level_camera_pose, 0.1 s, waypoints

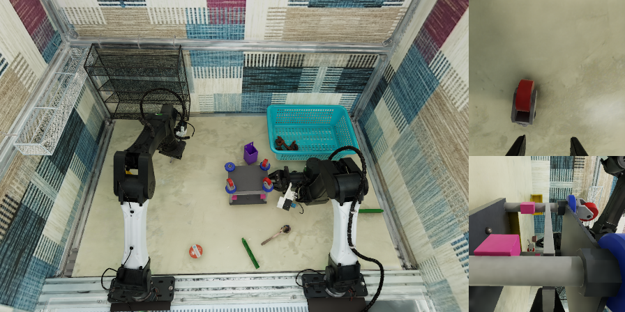R 120 900 516, -100 0 -5, 0 -100 1, 6. L -224 928 648, 5 99 14, 94 0 -34, 36. Camera 982, 1 82 57, 100 -1 0
R530725379400500495500400501006 L444732412505599514594500466036

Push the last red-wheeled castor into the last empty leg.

R530725379400500495500400501000 L441730416506598517592501461037
